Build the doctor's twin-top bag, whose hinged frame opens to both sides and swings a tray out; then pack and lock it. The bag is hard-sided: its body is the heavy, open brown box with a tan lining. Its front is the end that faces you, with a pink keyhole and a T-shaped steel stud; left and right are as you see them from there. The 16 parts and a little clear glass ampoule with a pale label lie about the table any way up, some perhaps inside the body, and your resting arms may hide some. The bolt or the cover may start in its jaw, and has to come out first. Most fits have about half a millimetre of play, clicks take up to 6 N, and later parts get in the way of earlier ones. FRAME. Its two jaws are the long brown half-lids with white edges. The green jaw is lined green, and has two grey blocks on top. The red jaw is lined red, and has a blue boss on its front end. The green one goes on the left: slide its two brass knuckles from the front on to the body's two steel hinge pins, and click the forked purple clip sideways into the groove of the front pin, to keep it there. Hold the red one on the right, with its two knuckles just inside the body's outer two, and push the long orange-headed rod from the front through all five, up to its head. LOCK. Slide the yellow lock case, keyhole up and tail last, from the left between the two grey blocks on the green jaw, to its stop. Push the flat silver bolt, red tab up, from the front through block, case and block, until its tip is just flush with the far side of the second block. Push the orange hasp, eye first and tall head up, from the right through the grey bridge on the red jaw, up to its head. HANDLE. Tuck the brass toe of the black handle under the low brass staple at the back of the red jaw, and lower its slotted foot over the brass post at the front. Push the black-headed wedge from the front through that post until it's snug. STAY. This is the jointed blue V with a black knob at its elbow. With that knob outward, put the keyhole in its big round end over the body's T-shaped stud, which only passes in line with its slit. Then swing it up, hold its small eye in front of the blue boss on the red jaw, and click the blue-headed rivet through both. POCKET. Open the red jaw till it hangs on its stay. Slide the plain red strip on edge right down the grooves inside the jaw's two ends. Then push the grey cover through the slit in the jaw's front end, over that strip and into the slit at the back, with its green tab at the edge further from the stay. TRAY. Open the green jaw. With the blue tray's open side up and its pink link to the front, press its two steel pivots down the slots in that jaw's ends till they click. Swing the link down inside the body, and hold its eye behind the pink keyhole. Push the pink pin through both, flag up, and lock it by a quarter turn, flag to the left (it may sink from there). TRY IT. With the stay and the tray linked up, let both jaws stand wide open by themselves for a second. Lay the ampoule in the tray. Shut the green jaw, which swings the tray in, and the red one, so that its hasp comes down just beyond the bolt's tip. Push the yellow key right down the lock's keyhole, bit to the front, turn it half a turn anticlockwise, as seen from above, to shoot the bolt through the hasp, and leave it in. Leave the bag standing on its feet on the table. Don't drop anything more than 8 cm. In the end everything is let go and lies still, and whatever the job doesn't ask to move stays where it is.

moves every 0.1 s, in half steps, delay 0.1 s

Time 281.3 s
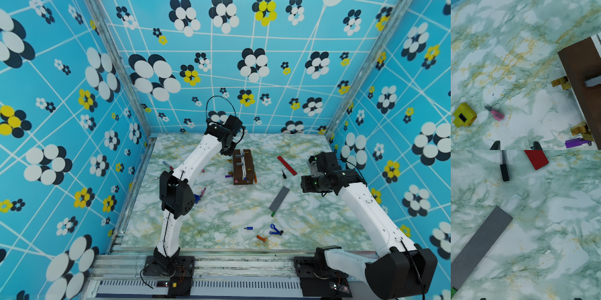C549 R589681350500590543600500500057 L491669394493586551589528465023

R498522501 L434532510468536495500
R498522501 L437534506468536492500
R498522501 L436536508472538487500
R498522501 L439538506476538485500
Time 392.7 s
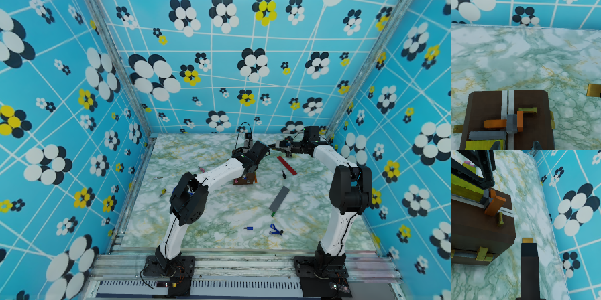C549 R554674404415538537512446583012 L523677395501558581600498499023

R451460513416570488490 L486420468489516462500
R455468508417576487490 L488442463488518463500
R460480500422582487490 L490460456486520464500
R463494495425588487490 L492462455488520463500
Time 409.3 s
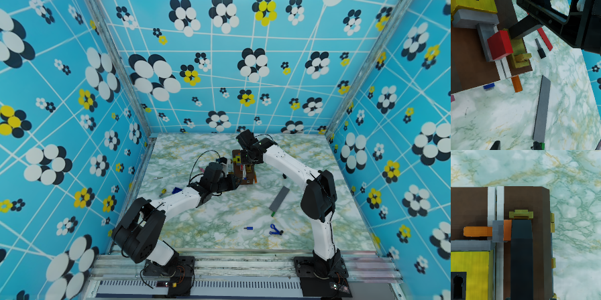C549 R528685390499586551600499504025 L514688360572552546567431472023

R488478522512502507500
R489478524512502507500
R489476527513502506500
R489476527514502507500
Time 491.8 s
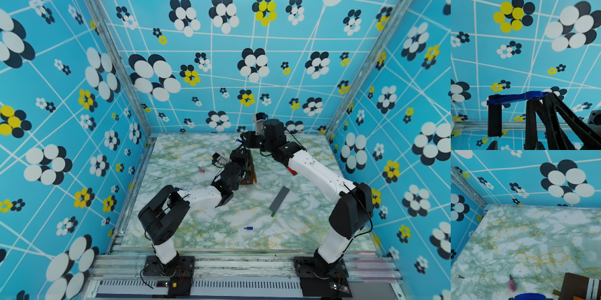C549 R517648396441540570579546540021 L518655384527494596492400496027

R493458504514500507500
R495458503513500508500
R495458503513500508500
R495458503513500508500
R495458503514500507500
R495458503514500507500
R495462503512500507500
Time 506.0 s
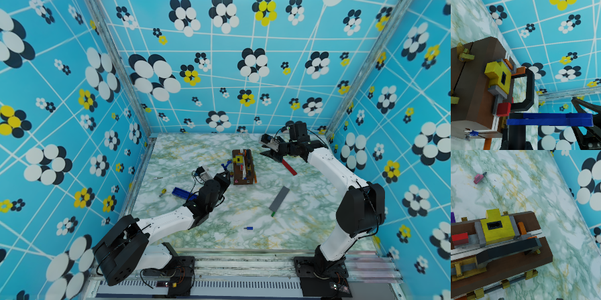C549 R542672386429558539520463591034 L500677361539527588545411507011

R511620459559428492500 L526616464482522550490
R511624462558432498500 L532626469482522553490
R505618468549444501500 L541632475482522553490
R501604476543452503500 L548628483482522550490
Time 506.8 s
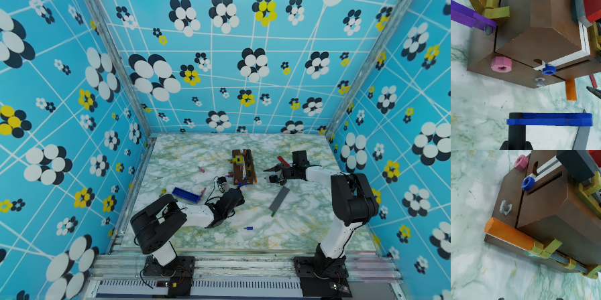C549 R548703378419552527481432571034 L516706356541554574577436504011

R494532487504486507500 L510550529498502511490
R493528486500488507500 L504540528497502507490
R493524486497492507500 L497528521
R493520486494494506500 L495520518
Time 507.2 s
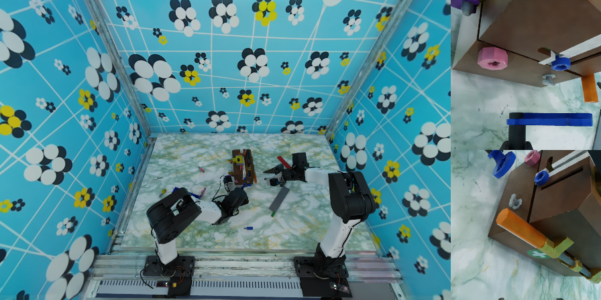C549 R548705378418550527478428566034 L519712358540557572580441502011

R493518486492494505500 L498516511
R493516486492494505500 L497518509
R493516486490494507500 L494518509
R493516486490494507500 L494520509
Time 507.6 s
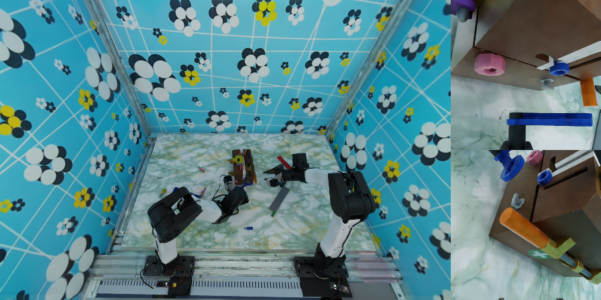C549 R548706378418549528478427564034 L519712359541556572580440502011

R493516486490494507500 L493520507
R493516486490496507500 L493520507
R493516486490496507500 L493520507
R493516486488496508500 L493520507
R493516486487496506500 L493520507
R493516486487496506500 L493518507
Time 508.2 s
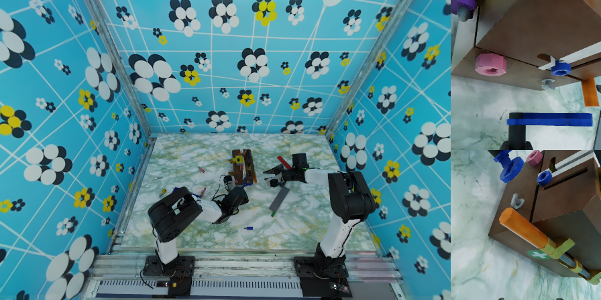C549 R548705378417549528478426564034 L519713359540557572580440502011

R493516486487496506500 L496510505
R493516486487496506500 L499502503
R493516486487496506500
R493516486487496506500
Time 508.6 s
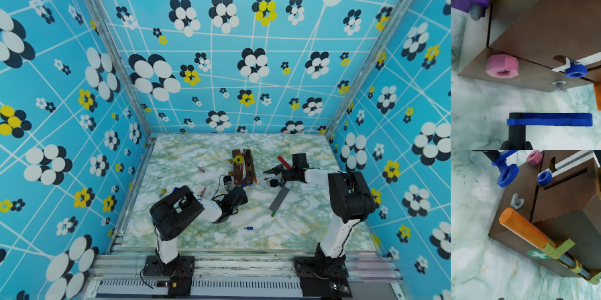C549 R548706378417549528478426564034 L518714360539558572581441503011

R494514487489496505500
R496508491491498504500
R497502495
hold
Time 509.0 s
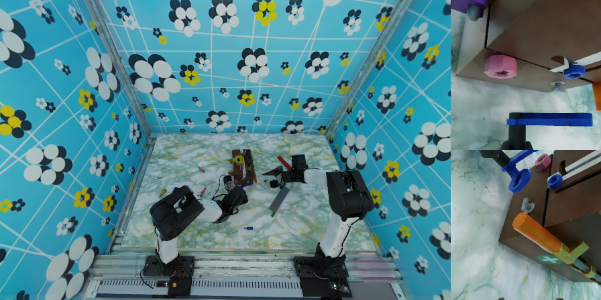C549 R547708376416549524478429567034 L519714360539558572581441503011

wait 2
L499510503500500500490
L500516507501498497490
L500516507
L503512508
L503508508503500493490
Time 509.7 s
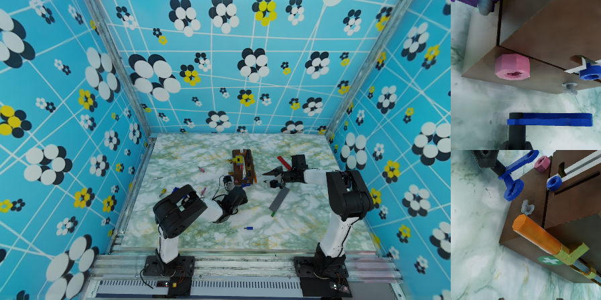C549 R547708376416548524479429567034 L518717361539558572581442504011

L504508509503500493490
L503506512
L502502513
L502498511
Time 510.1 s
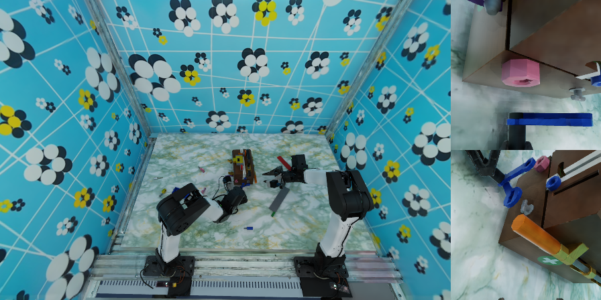C549 R547708376416548524479429567034 L518719362539557572580440504011

L504496507
L503498501
hold
hold
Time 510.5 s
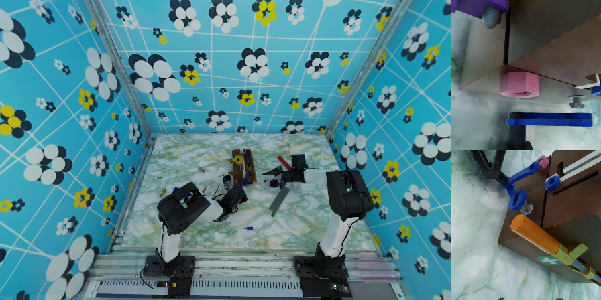C549 R547708376416548524479429567034 L518718364540556572580439503011

hold
L502500503
L500500507
L499500510
L500500512
L502500511
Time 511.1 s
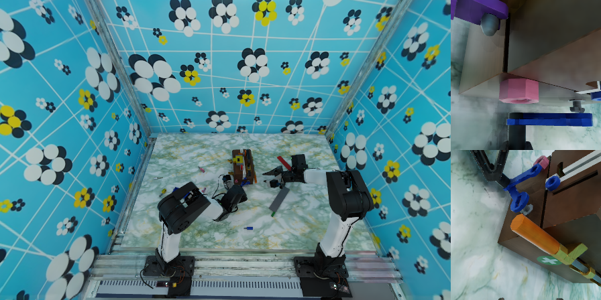C549 R547708376416548524479429567034 L518718365540556572579439503011

L499500510
L500500507
L501500504
hold
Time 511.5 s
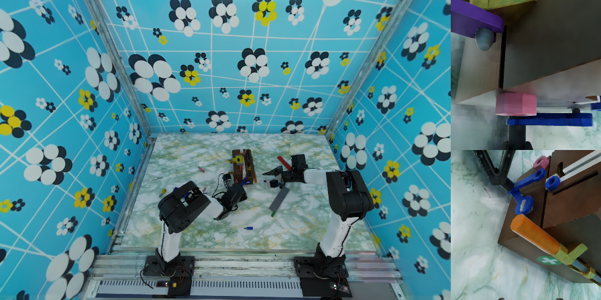C549 R547708376416548524479429567034 L519718366541556572579439503011

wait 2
L496496508502496499490
L493490514505492497490
L491490515505492497490
L492490517503494498490
L494490516503494498490
L493490514503494498490
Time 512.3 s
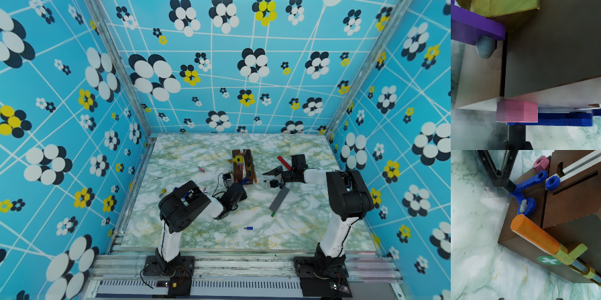C549 R547708376416548524479429567034 L518718367540556572579439503011

L497492509503496498490
L499494506502498499490
L503498501
L503498498500500500490
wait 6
L499494503504494499490
L498492508506488498490
L497492509510486501490
L495492511512484500490
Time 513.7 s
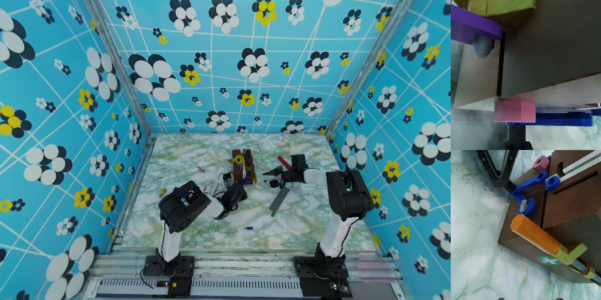C549 R547708376416548524479429567034 L519718367539556573579439503011

L492492510509486503490
L492490510509490506490
L492488510505492511490
L492486510504492514490
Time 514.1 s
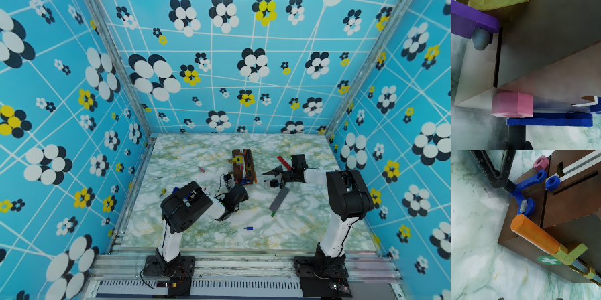C549 R547708376416548524479429567034 L519718366536555576581441504011

L493486507503496519490
L492488505502498521490
L491488501500500526490
L493490497497502528490
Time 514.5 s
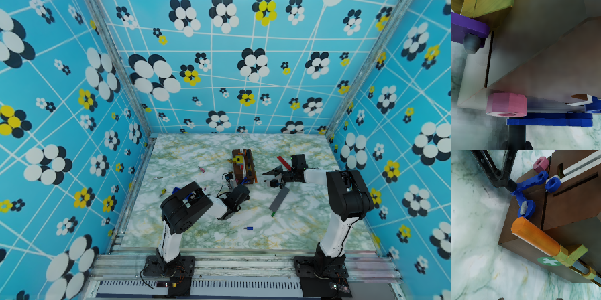C549 R547708376416548524479429567034 L519717367530557577585448505011

L493492497498502523490
L496494498500502514490
L496496498500502507490
L496496498
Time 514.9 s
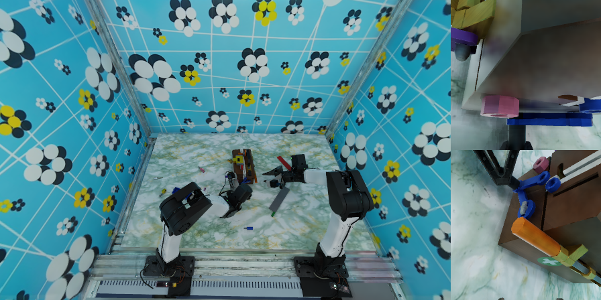C549 R547708376416548524479429567034 L518717367525560576590456506011

L496496498
L498498497
L498496497
L498496497
L496496501498502497509
L494494502497502488500
L494492502497502478500
L494488502500502471500
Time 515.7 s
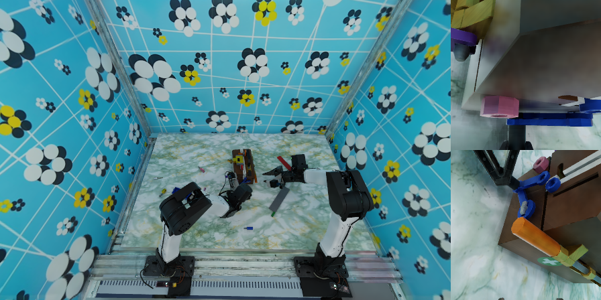C549 R547708376416548524479429567034 L518717367526560576589455505012

L493484500501502466500
L493480500503502465500
L492476503505500463500
L491474501506500462500
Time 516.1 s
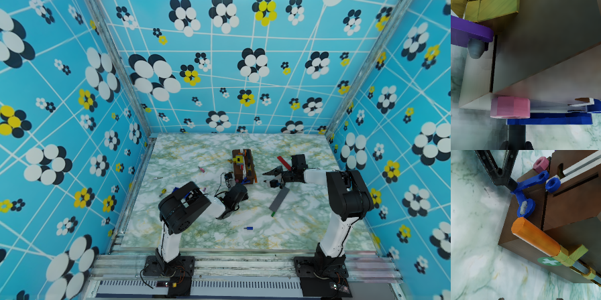C549 R547708376416548524479429567034 L518717366536557574582443504012

L493474500506500462500
L494474502506500462500
L496478501505498471500
L497480502505498478500
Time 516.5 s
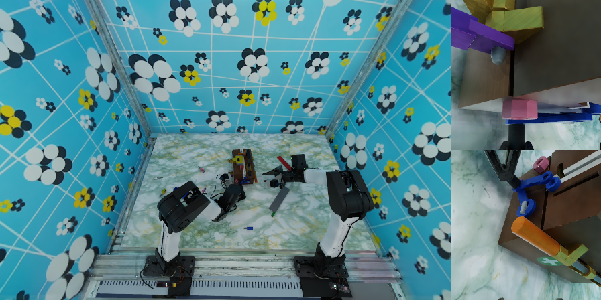C549 R547708376416548524479429567034 L518716366543550575573432503012

L497482502505498485500
L497484502504500488500
L497484502505500489500
L497484502505500489500
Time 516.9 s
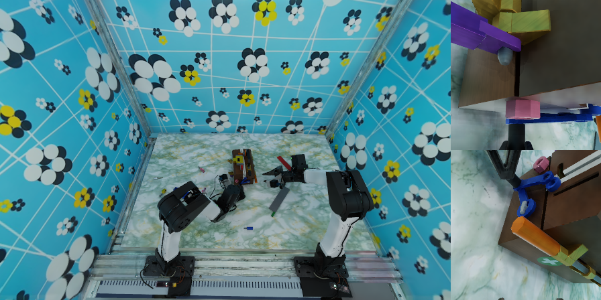C549 R547708376416548524479429567034 L518716366545549575571430503012

L497484502505500489500
L497484502505500489500
L497484502505498489500
L497484502506498491500
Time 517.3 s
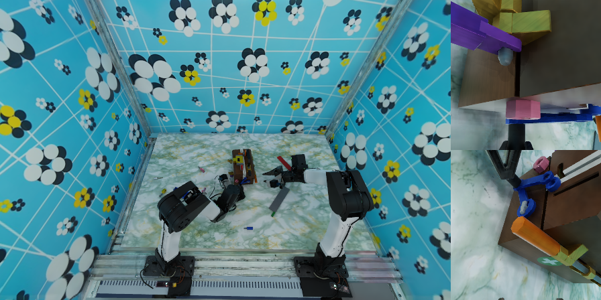C549 R547708376416548524479429567034 L518716366545549575571429503012

L497484502506498491500
L498484504506498491500
L498484504506498491500
L497484502506498491500
L497484502506498491500
L498484504506498491500
L497484502506498491500
L498484504506498491500
L498484504506498491500
L498484504506498491500
L497484502506498491500
L497484502506498491500
L498484504504498492500
L498484504504498492500
L497484502504498492500
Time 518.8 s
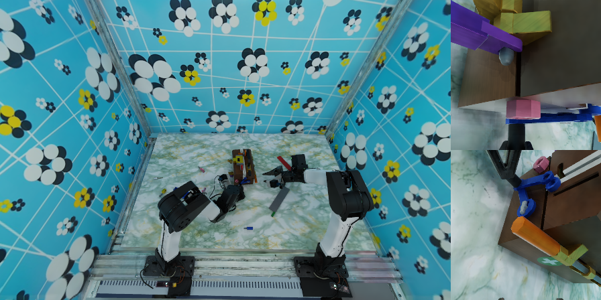C549 R547708376416548524479429567034 L518716366546548575570429503012

L499490503502500489500
L499494503501500487500
L501496502500500478500
L500496500502500470500
L500496500502500467500
L500494500502500467500
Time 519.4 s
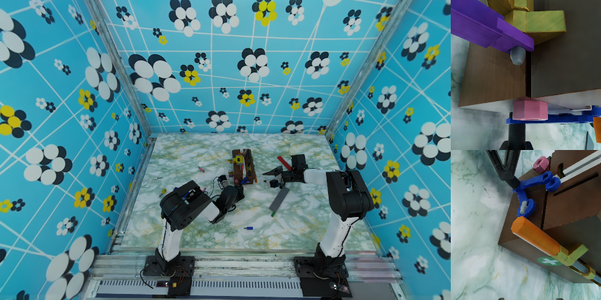C549 R547708376416548524479429567034 L518716366549544575564423503012

L498490501503500472500
L497490499502500477500
L496488501503500483500
L496488501502498489500
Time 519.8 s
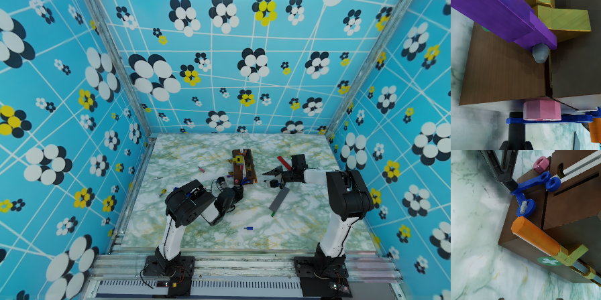C549 R547708376416548524479429567034 L518717366553539575556417503012

L497490499502500492500
L497490499502500492500
L496490501502500492500
L497490499502500492500
L496490501502498492500
L496490501502498492500
L497490499502498492500
L496490501503498493500
L496490501503498493500
L496490501503498493500
L496490501503498493500
L496490501503498493500
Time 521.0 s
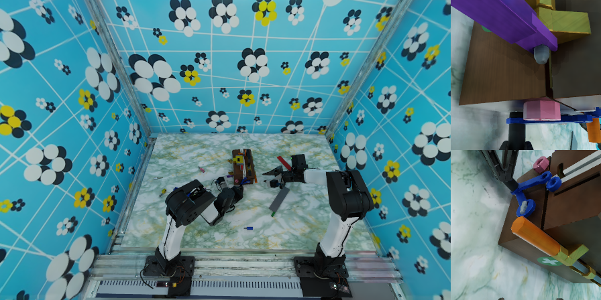C549 R547708376416548524479429567034 L518717366554538575555416503012

L497492499503500493500
L498492501
L498492501
L500494500
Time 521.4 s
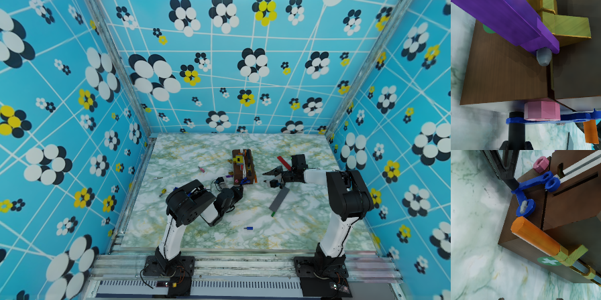C549 R547708376416548524479429567034 L518716366554537576552415504012

L500494500
L499496503509488496505
L499498506516476495500
L493496512520470494500
L492500517522470497500
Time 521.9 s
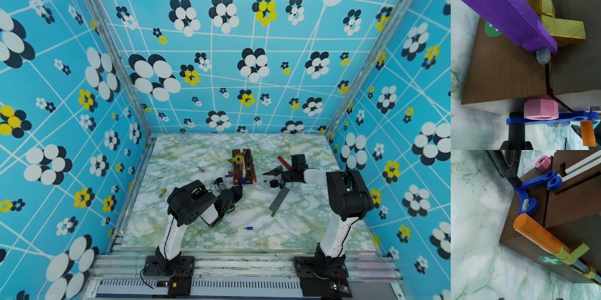C549 R547708376416548524479429567034 L517715367549531581550413503012

L500500500500500500500
L500500500500500500500
L512506490
L512506490
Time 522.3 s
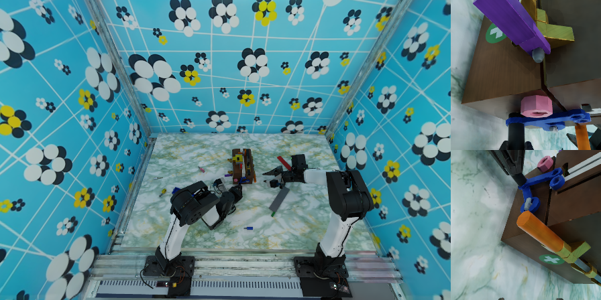C549 R547708376416548524479429567034 L516714367547529583549413503012

L509504492
L502502499500500500500
L498500501
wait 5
L500500500497506499509
L498500501494510499500
L498500501493514500500
L498500501492516503500
L497500502491518504500
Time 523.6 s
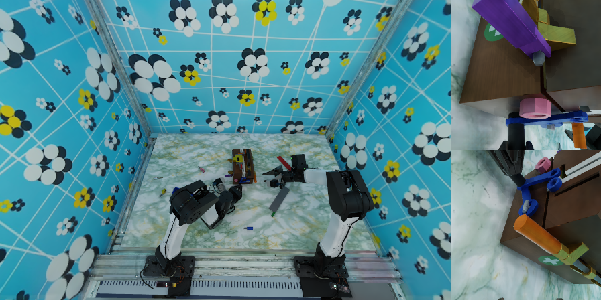C549 R547708376416548524479429567034 L516715367552530580546411503012

L498500501490520507500
L497498499490520507500
L499500498490520507500
L499500498490518507500
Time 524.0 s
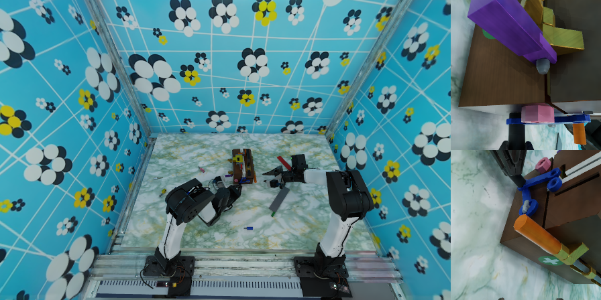C549 R547708376416548524479429567034 L516715367558533574546411503012

L499500498490516507500
L499500498493512507500
L500502500496508508500
L500502500497506507500
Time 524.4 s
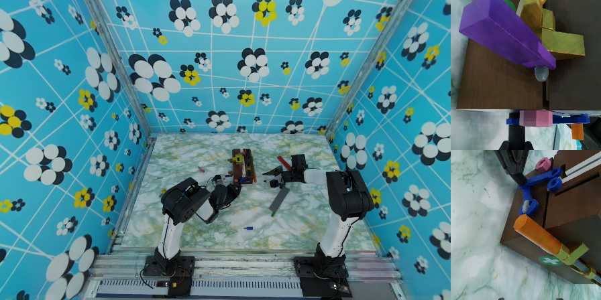C549 R547708376416548524479429567034 L516714367563535570546411503012

L500502500497504507500
L500502500497504507500
L503502498498500504505
L506500494501496502500
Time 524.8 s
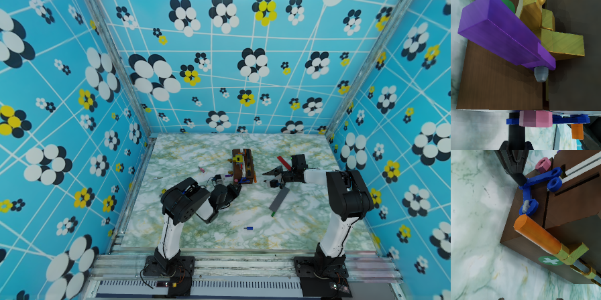C549 R547708376416548524479429567034 L516714367563535570546411503012

L506500494501492502500
L504500495501488502500
L506498494502488503500
L504498495502488503500
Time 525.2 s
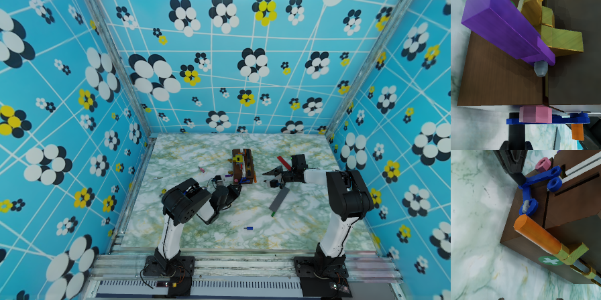C549 R547708376416548524479429567034 L516714367560535572546411504012

L504498495503492505500
L503498498503494505500
L503498498502498506500
hold
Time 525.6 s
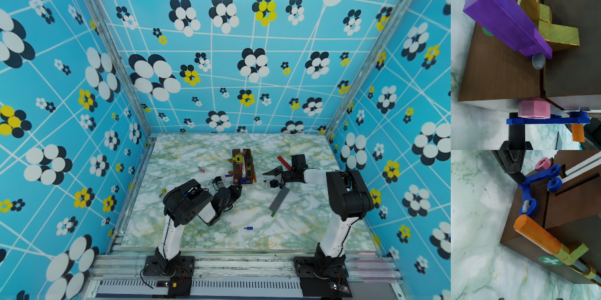C549 R547708376416548524479429567034 L516714367557534575547412505012

hold
hold
hold
hold
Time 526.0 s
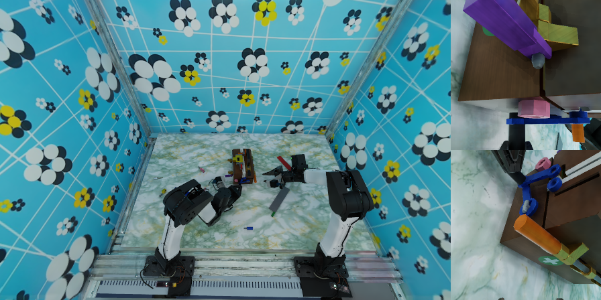C549 R547708376416548524479429567034 L516714367556534575547412505012

hold
hold
hold
hold
